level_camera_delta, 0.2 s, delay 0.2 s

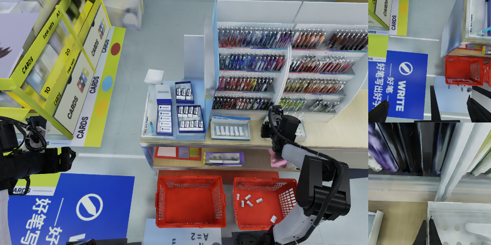R 389 819 463, 4 60 80, 100 -4 -2, 2. L -375 564 207, -2 87 49, 100 -1 5, 92. Camera 871, 0 87 50, 100 0 0

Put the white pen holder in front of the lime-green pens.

R501496501501501500523 L500500500
